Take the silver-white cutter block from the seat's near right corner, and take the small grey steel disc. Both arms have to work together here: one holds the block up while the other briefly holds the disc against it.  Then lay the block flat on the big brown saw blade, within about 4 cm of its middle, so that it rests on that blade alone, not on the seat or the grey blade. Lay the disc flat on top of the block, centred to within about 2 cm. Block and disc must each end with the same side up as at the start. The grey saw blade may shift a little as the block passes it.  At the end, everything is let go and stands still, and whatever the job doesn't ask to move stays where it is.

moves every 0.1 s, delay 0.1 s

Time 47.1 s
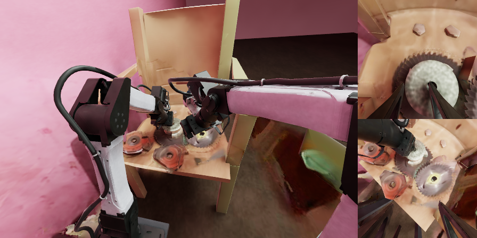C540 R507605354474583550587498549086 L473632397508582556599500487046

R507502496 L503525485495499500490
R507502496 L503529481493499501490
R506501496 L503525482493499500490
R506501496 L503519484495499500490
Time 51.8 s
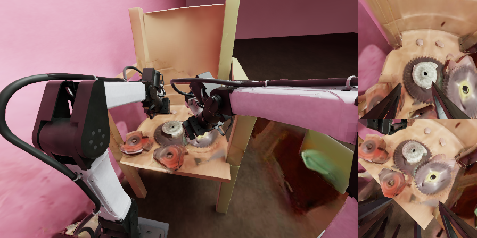C540 R509605353475583550587497549086 L472607392508577563599499488056

L505491494
L505491494
L505491494
L505491494
L505491494
L503493495
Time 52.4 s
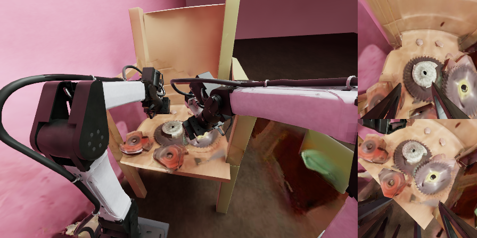C540 R509605353475583550587497549086 L473606391508577564599499488056

L503496496
L503497496
L502497496
L502497496
L502497496
L502497496
L502496496
L502497496
L502499496
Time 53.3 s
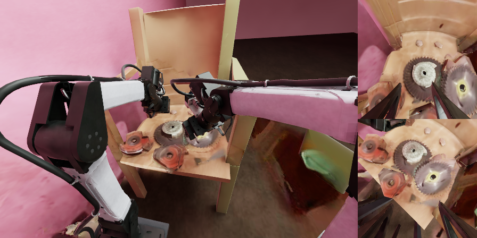C540 R509605353475583550587497549086 L473605391508576564599499488056

L502501497
L502501497
L501502497
L501501497
L501501497
L501501497
L501501497
L501501497
L501502497
L501502498
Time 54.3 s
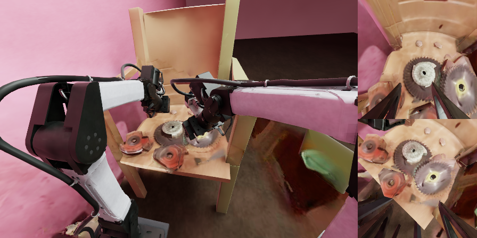C540 R509605353475583550587497549086 L473604391509576565599499488056

L501501499
hold
hold
hold
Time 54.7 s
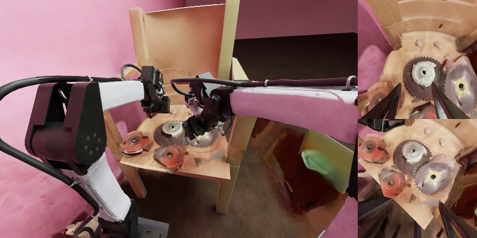C540 R509605353475583550587497549086 L473604391509576564599499488056

hold
hold
hold
hold
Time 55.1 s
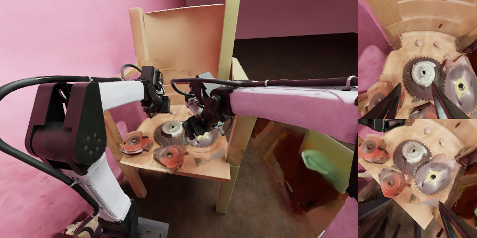C540 R509605353475583550587497549086 L473604391509576564599499488056

hold
hold
hold
hold
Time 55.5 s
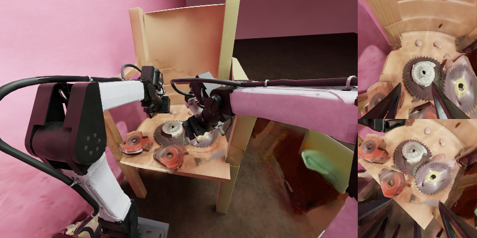C540 R509605353475583550587497549086 L473604390509576564599499488056

done
